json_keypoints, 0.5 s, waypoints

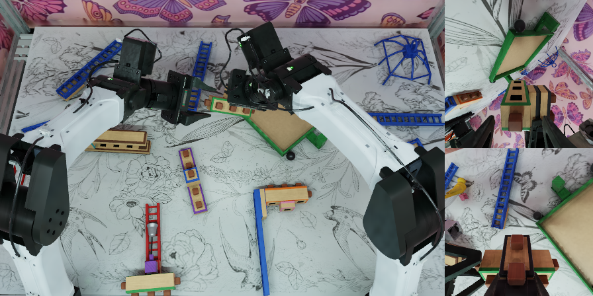R 436 -31 157, 40 34 -85, 2 -93 -36, 31. L 431 35 138, 18 -83 -53, 78 -22 59, 54. Camera 3 2 866, 40 0 -92, 0 -100 0
{"right": {"points": [388.4, -72.2, 259.4, 435.3, -7.3, 166.5, 436.4, -54.8, 147.8]}, "left": {"points": [409.4, 134.1, 202.5, 459.5, 27.0, 160.2, 402.0, 43.0, 116.3]}}

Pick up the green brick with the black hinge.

{"right": {"points": [388.6, -73.0, 262.2, 436.1, -22.6, 163.7, 436.8, -41.3, 156.5]}, "left": {"points": [412.1, 121.2, 190.3, 464.3, 14.7, 148.3, 405.2, 29.9, 104.0]}}
